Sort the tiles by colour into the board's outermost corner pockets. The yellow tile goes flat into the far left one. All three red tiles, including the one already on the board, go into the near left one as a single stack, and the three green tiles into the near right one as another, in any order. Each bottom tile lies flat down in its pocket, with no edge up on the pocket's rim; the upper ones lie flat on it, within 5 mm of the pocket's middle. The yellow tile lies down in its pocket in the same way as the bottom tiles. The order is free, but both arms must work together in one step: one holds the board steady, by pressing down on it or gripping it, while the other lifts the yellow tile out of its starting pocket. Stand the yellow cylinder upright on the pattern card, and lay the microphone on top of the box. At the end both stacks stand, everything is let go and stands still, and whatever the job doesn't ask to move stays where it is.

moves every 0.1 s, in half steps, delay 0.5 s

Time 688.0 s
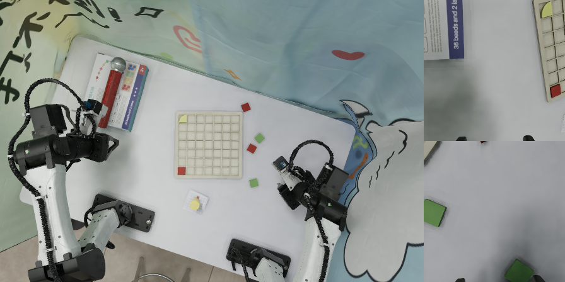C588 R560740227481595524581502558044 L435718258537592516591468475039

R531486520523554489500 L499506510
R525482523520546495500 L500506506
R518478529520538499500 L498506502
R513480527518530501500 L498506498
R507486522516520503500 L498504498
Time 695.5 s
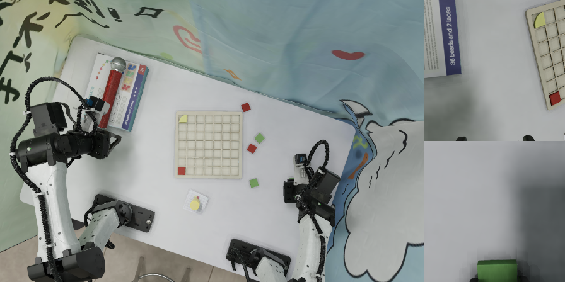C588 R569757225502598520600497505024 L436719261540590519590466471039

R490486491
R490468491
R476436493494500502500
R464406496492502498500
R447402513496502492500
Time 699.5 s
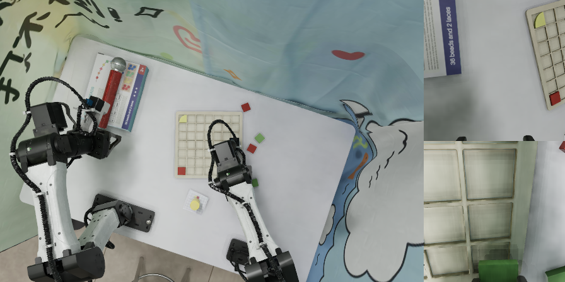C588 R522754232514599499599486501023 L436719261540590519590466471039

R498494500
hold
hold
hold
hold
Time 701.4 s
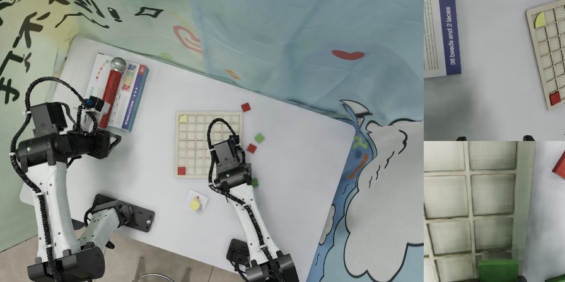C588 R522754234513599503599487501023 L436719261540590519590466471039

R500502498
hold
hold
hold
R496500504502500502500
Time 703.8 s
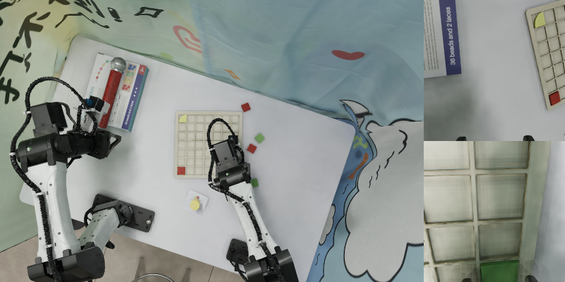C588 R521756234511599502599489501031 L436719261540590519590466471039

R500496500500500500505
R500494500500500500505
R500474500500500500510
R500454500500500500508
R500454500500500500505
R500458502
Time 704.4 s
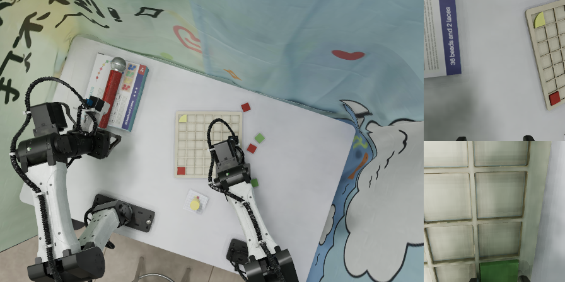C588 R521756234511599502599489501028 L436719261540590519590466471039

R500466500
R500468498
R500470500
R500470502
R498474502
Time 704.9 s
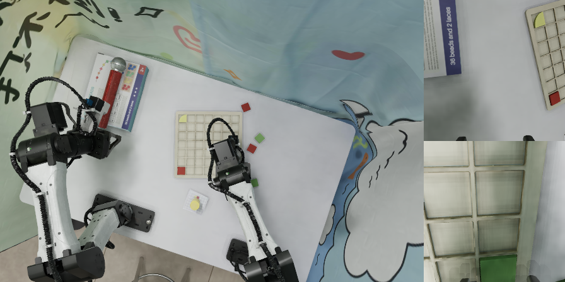C588 R521754234511599501599489501038 L436719261540590520590466471039

R500484500
R500494498
hold
hold
hold
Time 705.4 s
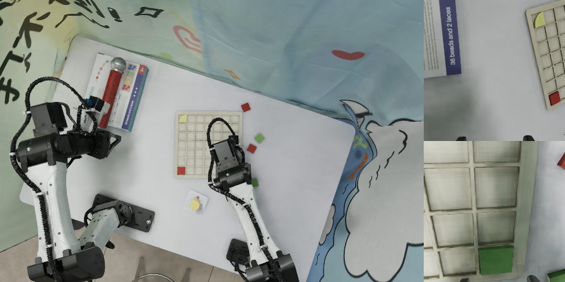C588 R521751234511599502599489501038 L436719261540590520590466471039

hold
R504486500
R506472496
R529468480510494505505
R552470463518486509505
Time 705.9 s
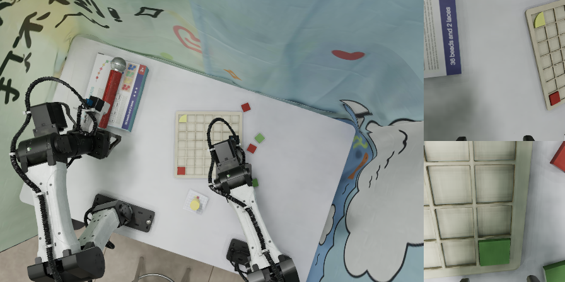C588 R521750234511599501599489501038 L436719261540590520590466471039

R554484459516486509500
R552504465520480509500
R543518476519476511500
R535524480520478509500
R528522498525476511500
R517526511529474512500
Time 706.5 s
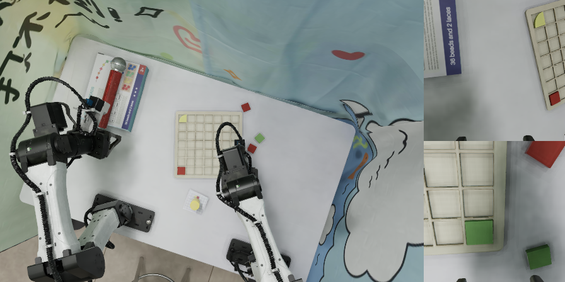C588 R528743229508599508600492501043 L436719261540590520590466471039

R515528511527476512500
R507528520524476505500
R498524528520474503500
R494524532516476501500
R496522528514480499500
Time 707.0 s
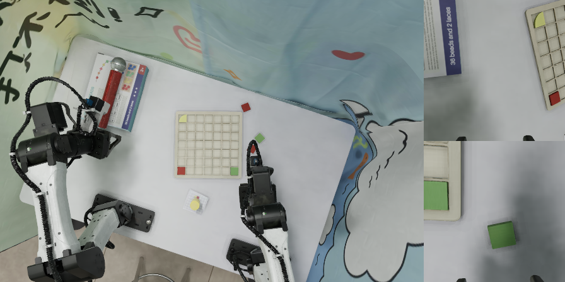C588 R536745221501598517599497510043 L436719261540590520590466471039

R497526524510486501500
R497532520506492500500
R497532518506496500500
R497528516506496502500
R497522514506498502500
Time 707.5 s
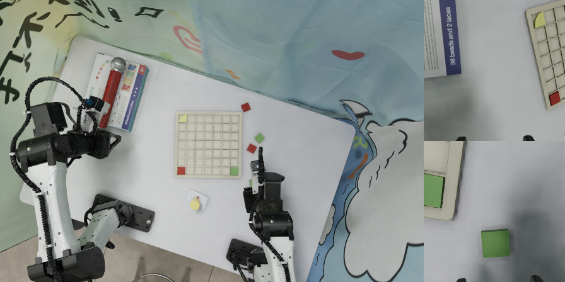C588 R538748222497597525598498522043 L436719261540590520590466471039

R497518514
R499518510
R499520510
R499520510
R498516508
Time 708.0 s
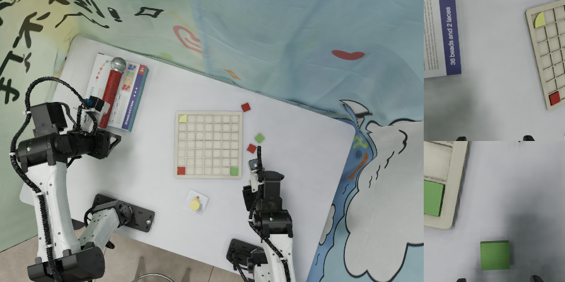C588 R537750224496596526597497525043 L436719261540590520590466471039

R497506510
R499500510
R500498506
hold
hold
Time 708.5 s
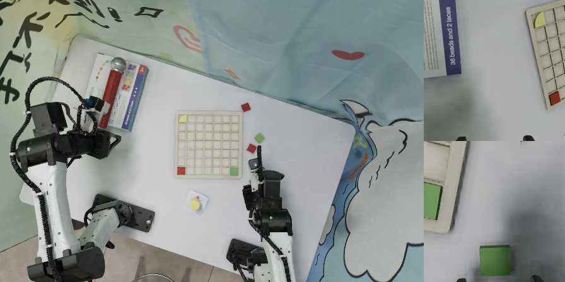C588 R537753224496597526597498525043 L436719261540590520590466471039

hold
hold
R500516492492500500500
R503528486484500499500
R501534482482500499500
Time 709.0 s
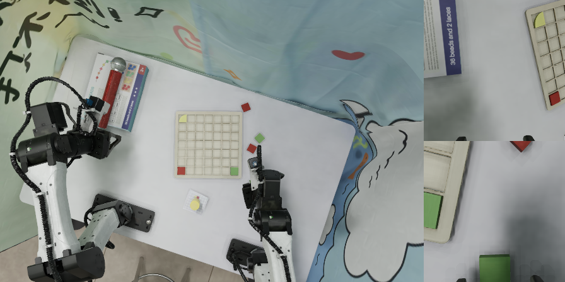C588 R537752225495596529597498525043 L436719261540590520590466471039

R501530484484500499500
R501518490490500499500
R500512494494500500500
R500506496496500498495
R500504496498500498495
R500504496498500500492
R502504496496500500492
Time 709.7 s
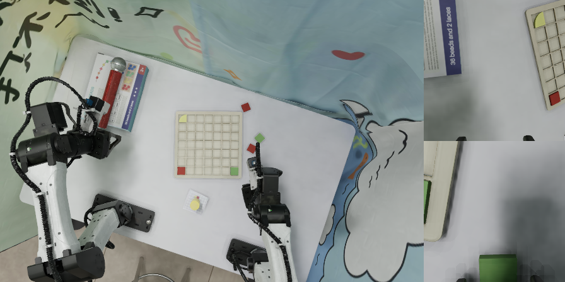C588 R537758223495598519597500525043 L436719261540590520590466471039

R500504494496500500492
R500504494496500500492
R498504494496500500492
R498504494496500500492
R498504494496500500492
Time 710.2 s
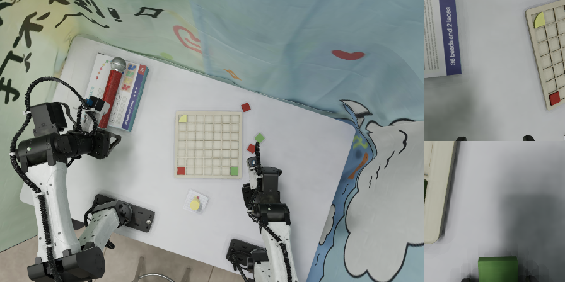C588 R538758223495598519597500525033 L436719261540590520590466471039

R498504494496500500492
R498502494496500500495
R500502494496500500495
R500484494496500500506
R500464494
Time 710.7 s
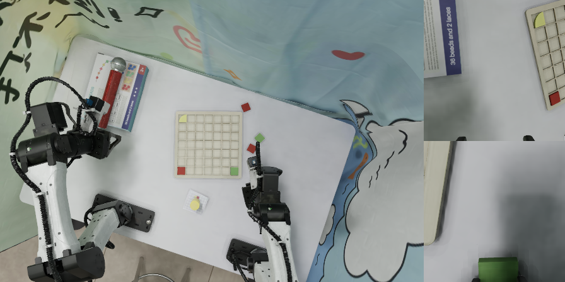C588 R538758223496598520597499525023 L436719261540590520590466471039

R484432505500508502500
R467400518506516502500
R442408537512522503500
R436432538512526501500
R448464525506528500500
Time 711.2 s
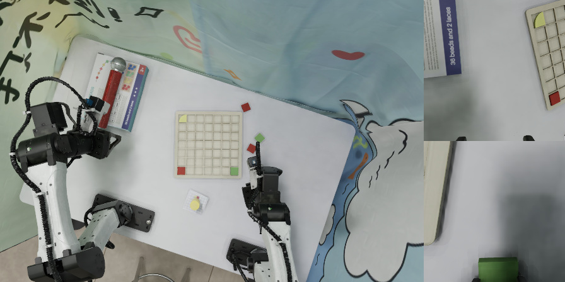C588 R538758223496598518597499525023 L436719261540590520590466471039

R467486524504532498500
R478492529508532496500
R480490535512528495500
R488482537514522495500
R492484544518522497500
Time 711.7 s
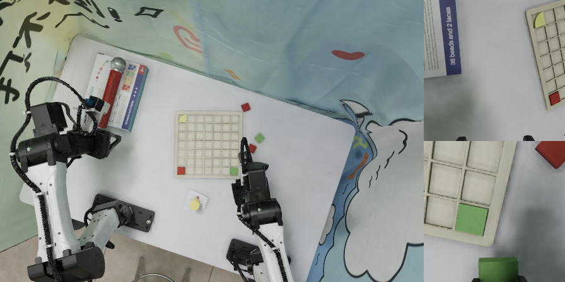C588 R526747228492598520598503521023 L436719261540590520590466471039

R495486548518522499500
R495488546518520499500
R496490544518518499500
R496490542518512497500
R498492538518508497500
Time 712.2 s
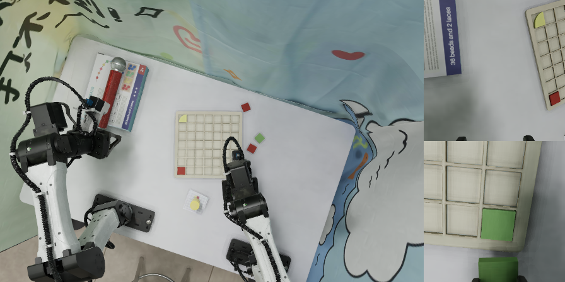C588 R522750227496599516600503508023 L436719261540590520590466471039

R500496534516506497500
R502492530516506495500
R503492524512506495500
R505490520512506495500
R505490518510504495500
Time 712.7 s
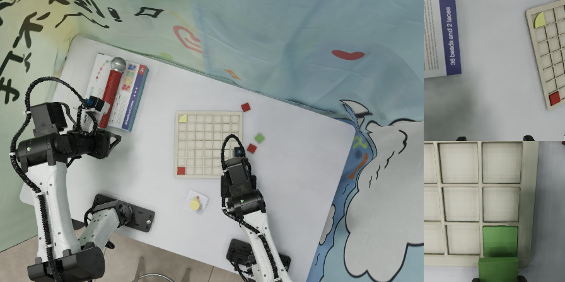C588 R520752230495598518600504501023 L436719261540590520590466471039

R505490518512504495500
R505490518512504495500
R505490516510504495500
R503490510508502496500
R504492506
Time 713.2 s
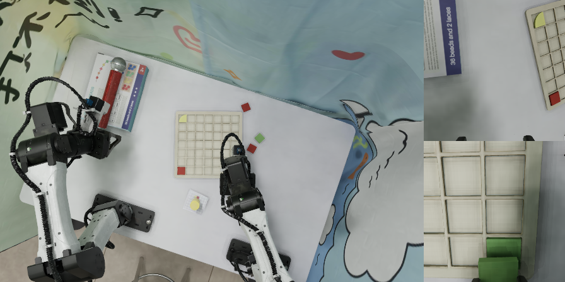C588 R520753231495598519600505500023 L436719261540590520590466471039

R502494504
R500494502
R500494500
R498494500
R498496500
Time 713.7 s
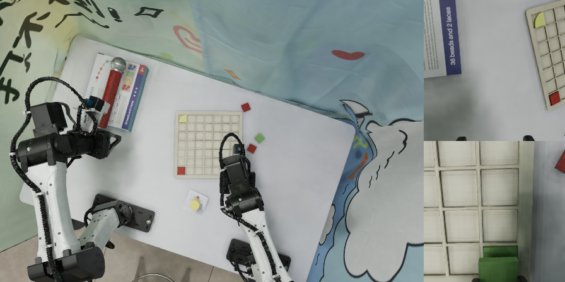C588 R521752233498597523600502499023 L436719261540590520590466471039

hold
hold
hold
R500508498494500500500
R500512498492500498500
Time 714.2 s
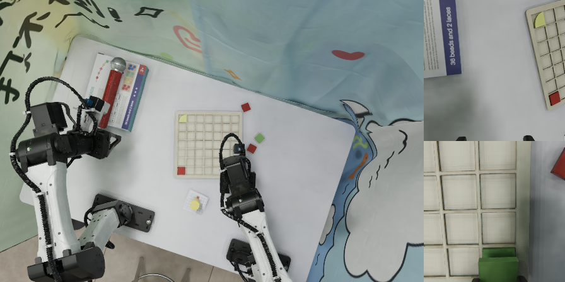C588 R521752233498597525600502499023 L436719261540590520590466471039

R500518498490500497500
R500520498488500497500
R500522496488500497500
R500522496488500497500
R500518498490500497500
R498514498490500497500
R498510500492500500500
R498508500494500500500
R498506502494500500500
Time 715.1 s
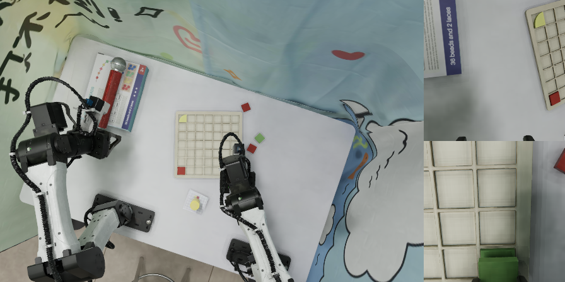C588 R521754233499598522600501499023 L436719261540590520590466471039

R498506502494500500500
R498504502
hold
hold
hold
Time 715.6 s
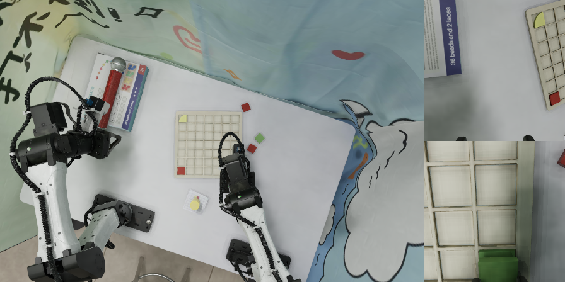C588 R521755232500598520600501499023 L436719261540590520590466471039

hold
R500502496
R500502496
hold
hold
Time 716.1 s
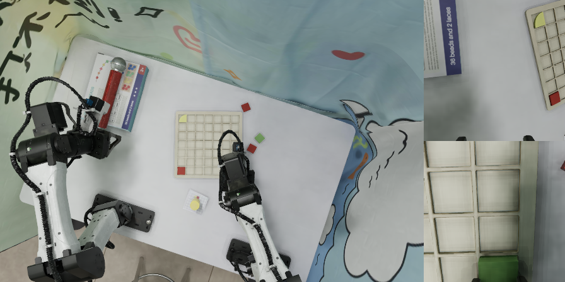C588 R521755233500598520600500499023 L436719261540590520590466471039

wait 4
R500500500500500500514
R500500500500500500512
R500500500500500500507
hold
hold
hold
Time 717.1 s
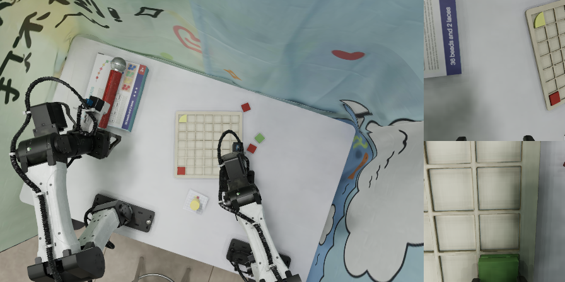C588 R521755233500598519600501499028 L436719261540590520590466471039

R500480500
R500460500
R513440515500516500509
R526424528502530500509
R544436545502540500505
R557458551502544498500
R556486541498538496500
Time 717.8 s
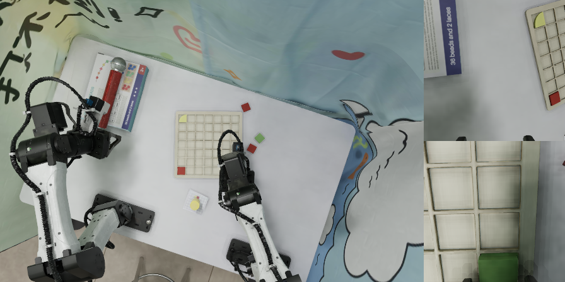C588 R521754233500598518600500499035 L436719261540590520590466471039

R556504541494538496500
R559506549496538494500
R555500549500534494500
R553504551504538494500
R550508545504540492500
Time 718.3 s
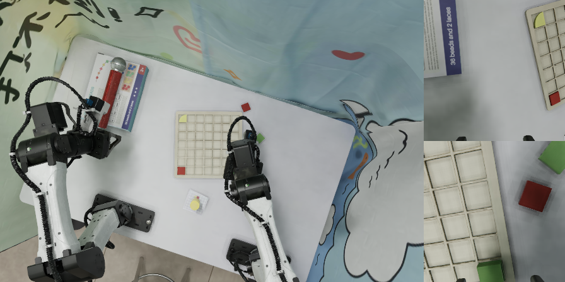C588 R526743244501598521598503478043 L436719261540590520590466471039

R540508536502534492500
R536514534504538492500
R532514532506540492500
R530514528506536492500
R527516526508536494500
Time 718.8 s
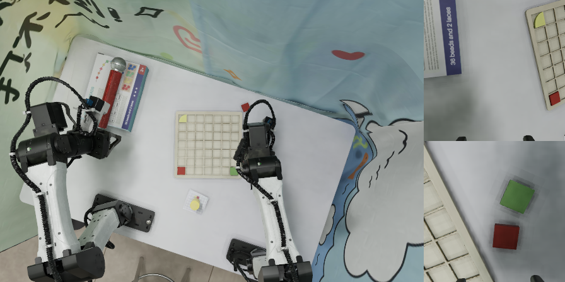C588 R534744253504598518590504458043 L436719261540590520590466471039

R523516523508534494500
R520516527510532497500
R518514529512530497500
R518512529512522495500
R516512529512516493500
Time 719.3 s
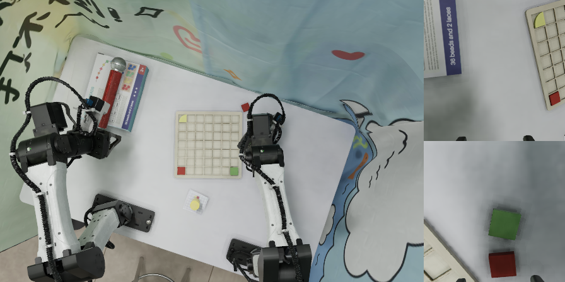C588 R537748257508599515580503440043 L436719261540590520590466471039

R516514529510510493500
R517512525508508492500
R517506521508506492500
R517500519508504492500
R517498519508504492500
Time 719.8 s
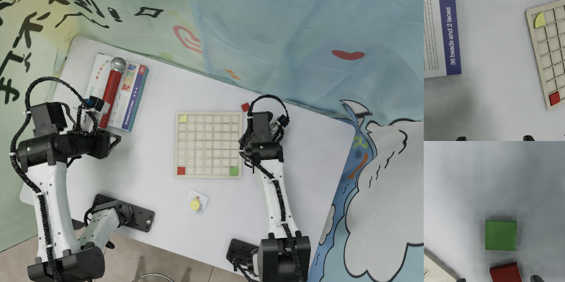C588 R538751258508599515571504430043 L436719261540590520590466471039

R517498519509504490500
R515498519508504492500
R515498517508504492500
R509500511506502494500
R506500506
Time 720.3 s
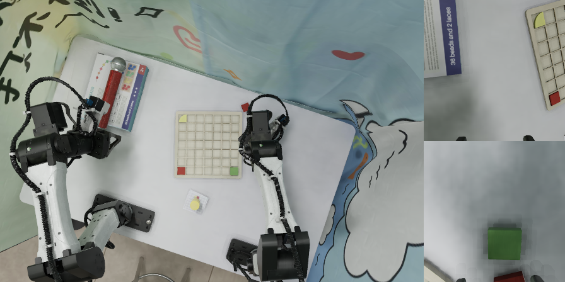C588 R538753259509599514570504429043 L436719261540590520590466471039

R502502500
R500504496
R498504494
R498504494
R498504494
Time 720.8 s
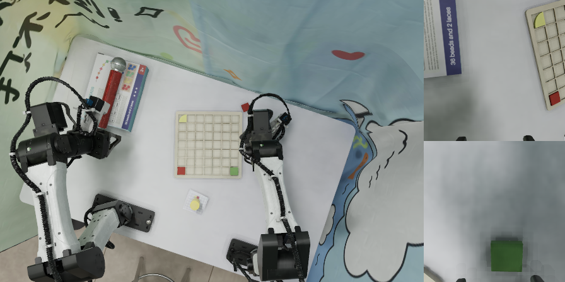C588 R540752262512597519569505428043 L436719261540590520590466471039

R498504494
R498504494
R498504494
R498504494
R501518490492500502500
R503530488490502501500
R503536486488502499500
R503534488488502499500
R503522490492502500500
R500514494
R502504496498500502495
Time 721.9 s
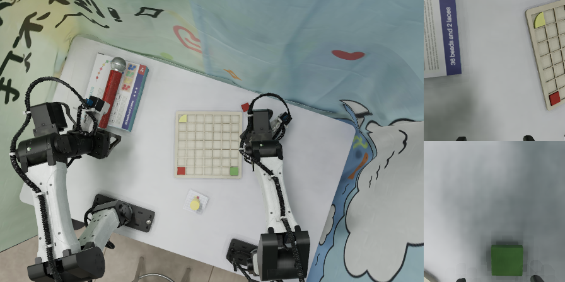C588 R540754262513598517569504428043 L436719261540590520590466471039

R502504496498500502495
R500504496498500500492
R500504496498500500492
R500504496498500502492
R500504496498500502492
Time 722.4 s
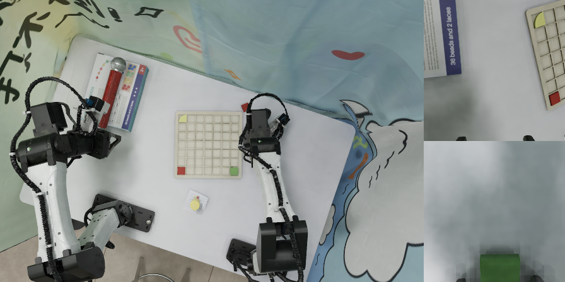C588 R540758260513598513569500427042 L436719261540590520590466471039

R500504498498500502492
R498504498498500502492
R498504498498500502492
R498504498498500502492
R498504498498500502495
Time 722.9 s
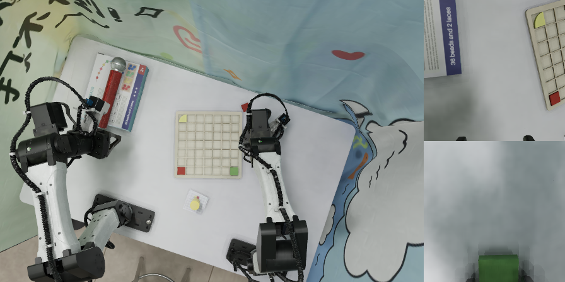C588 R540758260514598513569500427028 L436719261540590520590466471039

R498504498498500502495
R498484498498500502506
R498464498
R491434489500484502500
R481406479502468504500
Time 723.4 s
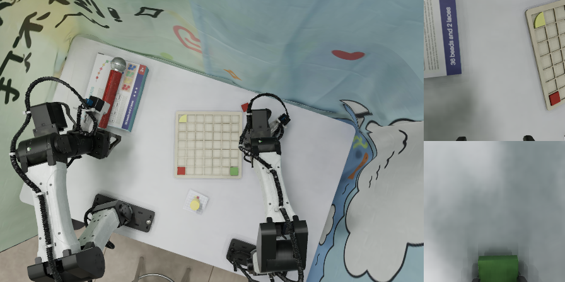C588 R540758260514598513569500427023 L436719261540590520590466471039

R466404460506458504500
R451402445512452505500
R451424439510458503500
R442454427504456502500
R440470426504454502500
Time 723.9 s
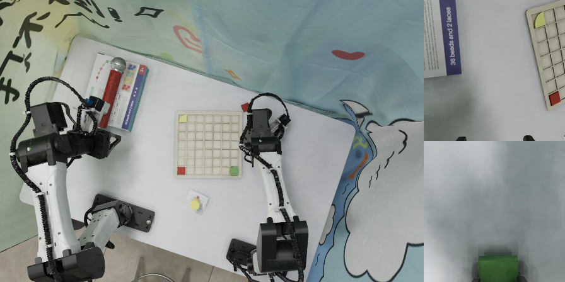C588 R540757258513599510571498430023 L436719261540590520590466471039

R450474435506460502500
R449470445512456505500
R450468457516454505500
R458472468516462505500
R459474480520460505500
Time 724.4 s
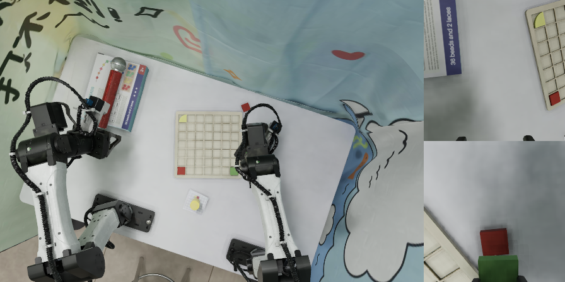C588 R533748247508599514585501448023 L436719261540590520590466471039

R463476490522458505500
R464478492520460505500
R466480502520460503500
R469484510520464501500
R473488511518464501500
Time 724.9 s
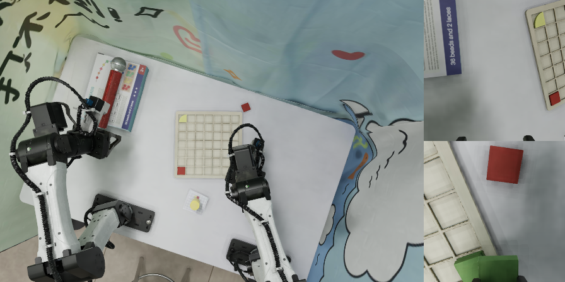C588 R526748235504599515595501468023 L436719261540590520590466471039

R475486513518468501500
R479484517518476503500
R479486519516482503500
R481488521516488505500
R481486519514490505500
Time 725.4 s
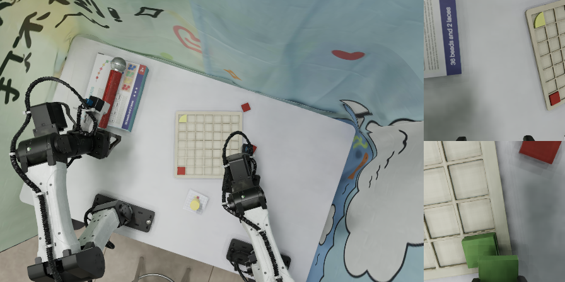C588 R523751231501599517599501488023 L436719261540590520590466471039

R483486515512492505500
R483484513512492505500
R483484511512492505500
R483486511510492505500
R485484511510492505500
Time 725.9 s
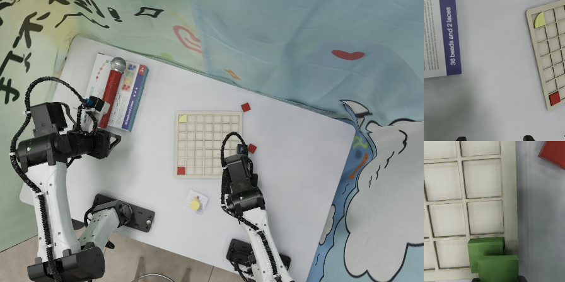C588 R523752232501598519600500495023 L436719261540590520590466471039

R485484511510494505500
R491484510508496502500
R494486508508498502500
R498488504
R500494502
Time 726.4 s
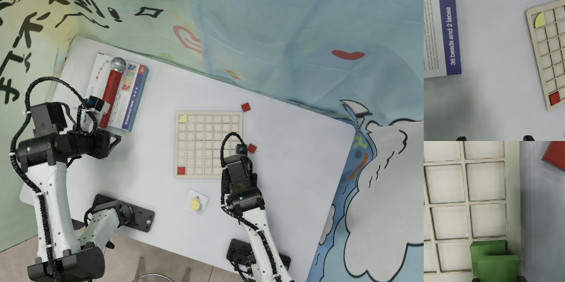C588 R522752232500598520600501497023 L436719261540590520590466471039

hold
hold
hold
hold
hold
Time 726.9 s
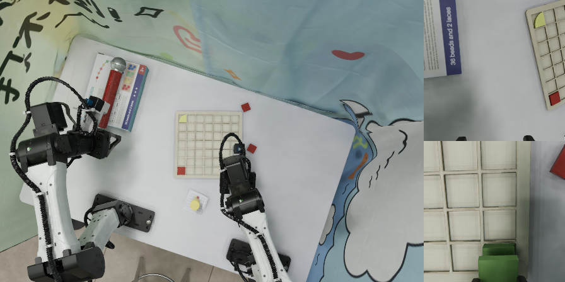C588 R521750233498597525600503499023 L436719261540590520590466471039

hold
R500508498496500498500
R500514498492500498500
R500518496490500497500
R502522496490500495500
R502522494488500495500
R502524494488500495500
R502520496490500495500
R500514498492500498500
R500510500494500498500
R500508500
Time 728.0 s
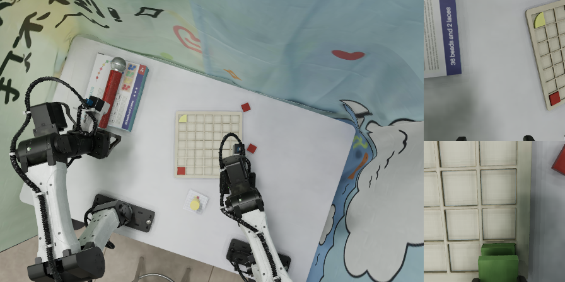C588 R521752233498598522600502499023 L436719261540590520590466471039

R500508500
R500508500
R500506500
hold
hold
hold
